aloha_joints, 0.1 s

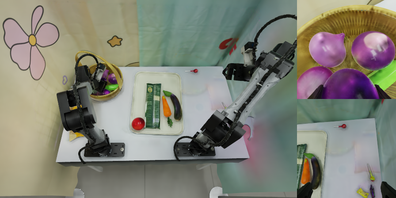R joints -44 77 98 -84 -29 -35, 251 -358 332, 61 7 -79, 0 -100 -9, 93. L joints 17 90 43 -2 22 38, 383 284 84, 69 -17 -70, -41 -89 -18, 66. Camera -199 30 902, 49 -2 -87, -1 -100 2
[0.303, 1.567, 0.748, -0.035, 0.378, 0.664, 0.71, -0.766, 1.350, 1.705, -1.465, -0.498, -0.609, 0.99]

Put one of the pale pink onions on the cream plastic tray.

[0.460, 1.420, 0.707, -0.061, 0.655, 0.663, 0.64, -0.766, 1.350, 1.705, -1.465, -0.498, -0.609, 1.00]
